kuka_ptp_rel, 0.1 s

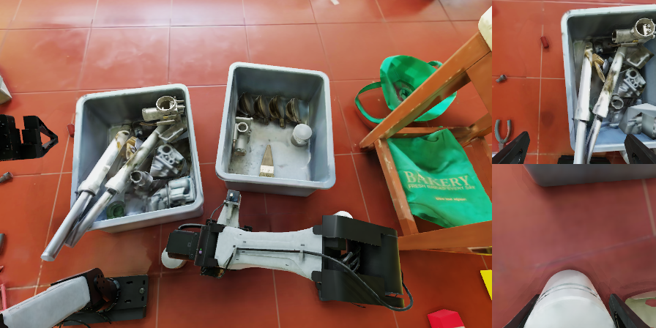R joints 78 114 71 -52 22 93, 131 -1 25, 35 -15 -92, -27 -96 5, 69. L joints 14 77 97 -85 7 10, 272 357 310, 43 -1 -90, 3 -100 2, 95. Camera 40 -2 719, 38 -7 -92, -8 -100 5

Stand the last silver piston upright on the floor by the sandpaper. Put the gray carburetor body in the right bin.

R: PTP_REL {A1 0.03, A2 -1.40, A3 0.63, A4 -1.54, A5 0.20, A6 0.16}
R: GRIP(69.9)
L: PTP_REL {A1 -0.72, A2 -0.01, A3 -0.52, A4 0.86, A5 -0.23, A6 -0.68}
